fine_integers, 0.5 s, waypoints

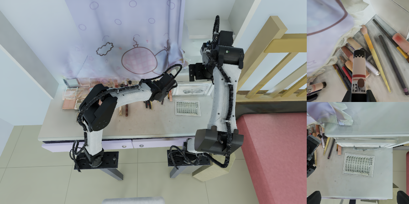R 278 -269 302, 48 1 -88, 2 -100 0, 94. L 355 -83 102, 68 -3 -73, -53 -72 -45, 19. Camera -176 -39 835, 52 -3 -85, -3 -100 1
27827,-26897,30153,-30370,-298,-7705,9400,35461,-8295,10216,-25131,10331,-10000,1867

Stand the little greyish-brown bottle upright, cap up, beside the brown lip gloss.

27818,-26890,30161,-30367,-301,-7707,9400,35234,-3365,11156,-21711,14026,-5536,1470
